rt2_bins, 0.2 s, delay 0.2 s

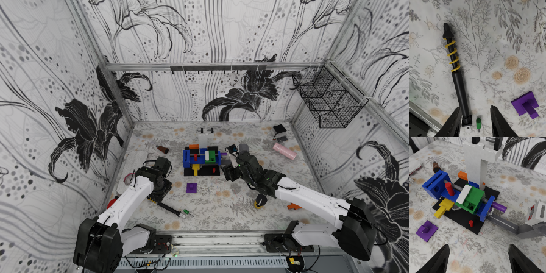R 290 -56 190, 70 41 -59, 50 -87 -2, 73. L 189 258 91, 11 3 -99, 83 -55 8, 34. Camera -129 58 895, 64 0 -77, -1 -100 -1

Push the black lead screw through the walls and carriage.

0 128 128 128 128 129 127 58 126 129 121 128 130 129 162
